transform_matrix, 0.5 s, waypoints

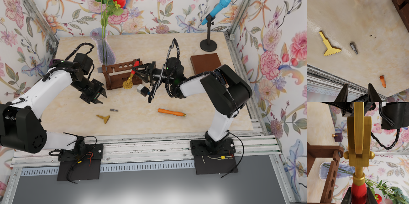R 312 36 201, 30 95 -2, 1 2 100, 19. L 214 193 126, 3 -32 -95, 79 -57 22, 30. Camera -191 -34 829, 47 -1 -88, -4 -100 -1
right matrix: -0.954 0.008 0.300 0.312 0.300 0.021 0.954 0.036 0.001 1.000 -0.023 0.201; gripper: 0.019
left matrix: 0.615 0.788 0.028 0.214 0.751 -0.575 -0.325 0.193 -0.240 0.221 -0.945 0.126; gripper: 0.030

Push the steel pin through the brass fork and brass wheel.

right matrix: -0.954 0.009 0.300 0.312 0.300 0.021 0.954 0.036 0.002 1.000 -0.023 0.201; gripper: 0.000
left matrix: 0.276 0.959 -0.062 0.218 0.901 -0.280 -0.332 0.191 -0.336 0.036 -0.941 0.070; gripper: 0.031
